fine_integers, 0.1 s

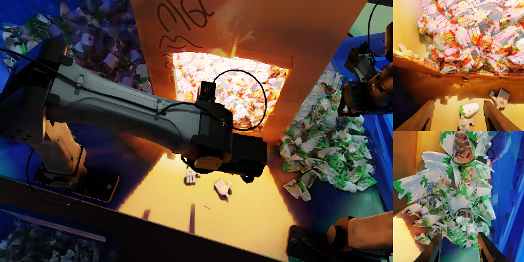R 295 -279 143, 12 7 -99, 37 -93 -3, 45. L 155 49 132, 58 24 -78, 20 -97 -16, 60. Camera -113 -30 717, 41 12 -90, 27 -96 0
29538,-27893,14259,-30279,-5860,-1977,4509,15526,4874,13185,-27730,-2041,-9248,6047

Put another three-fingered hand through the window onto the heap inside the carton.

29537,-27877,14255,-30277,-5867,-1978,4530,11594,4305,15325,-29212,-3883,-6957,6020
